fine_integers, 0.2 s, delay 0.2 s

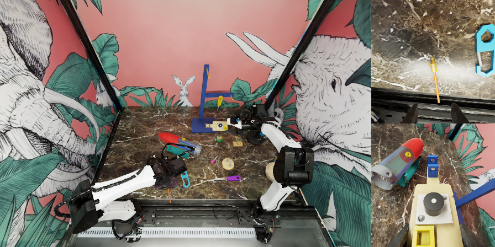R 417 -172 204, 28 85 -45, 91 -9 40, 56. L 130 150 105, 15 4 -99, 10 -99 -3, 36. Camera -106 52 886, 62 0 -78, 0 -100 0
41659,-17187,20427,-15585,-18060,-13553,5640,13032,14996,10522,-30969,-1534,-2291,3598

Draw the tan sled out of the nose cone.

41675,-17188,20448,-15582,-18068,-13565,1462,13782,15148,8944,-30747,-3702,-3321,3640
